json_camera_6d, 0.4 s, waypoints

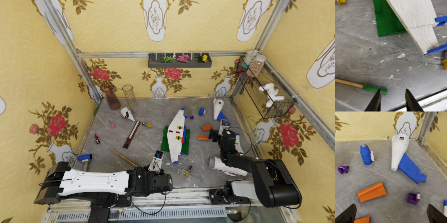R 327 116 864, 14 -46 88, 99 8 -12, 94. L -51 292 687, 19 4 98, 94 27 -19, 32. Camera 849, 0 -64 -77
{"right": {"position": [0.327, 0.116, 0.864], "rotation": [0.017, -0.885, -0.466, 0.990, 0.082, -0.119], "gripper": 0.094}, "left": {"position": [-0.051, 0.292, 0.687], "rotation": [0.269, -0.963, -0.015, 0.944, 0.266, -0.194], "gripper": 0.032}}

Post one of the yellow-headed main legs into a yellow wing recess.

{"right": {"position": [0.327, 0.116, 0.863], "rotation": [0.017, -0.885, -0.466, 0.990, 0.081, -0.118], "gripper": 0.094}, "left": {"position": [0.088, 0.348, 0.717], "rotation": [0.471, -0.868, 0.155, 0.851, 0.401, -0.338], "gripper": 0.032}}
